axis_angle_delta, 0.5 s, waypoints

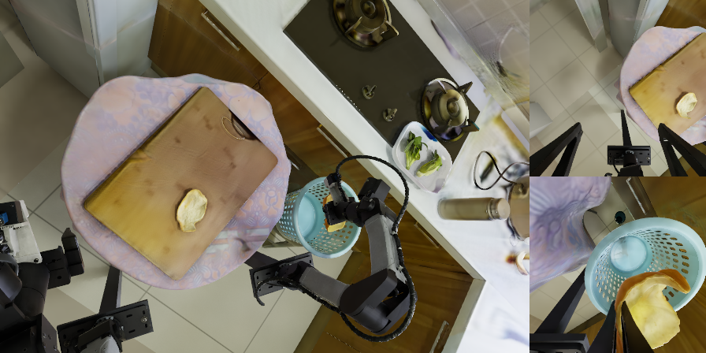R 168 -421 39, 1 0 -100, 3 -100 0, 7. L 274 298 312, 46 -1 -89, 0 -100 1, 93. Camera 324 150 969, -2 -38 -92, -17 -91 38

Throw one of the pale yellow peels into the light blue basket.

right position: -2.0 -1.5 -1.6; rotation: 0.15 0.88 -0.45 1.2; gripper: 0.0
left position: 0.0 0.0 0.0
